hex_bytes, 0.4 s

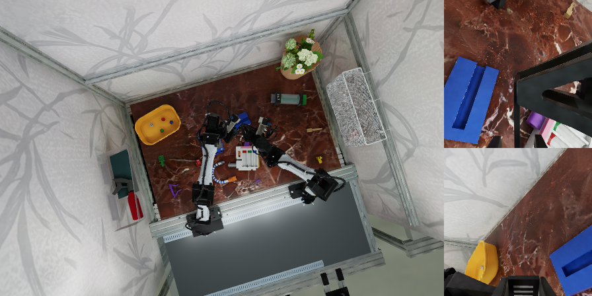R 114 1212 177, -55 38 74, 60 80 4, 25. L 72 1227 154, 73 65 20, 55 -39 -74, 25. Camera 1378, 0 100 5, 100 0 0

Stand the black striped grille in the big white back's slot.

800808801800800800C577FF80180D80F80E817FCC
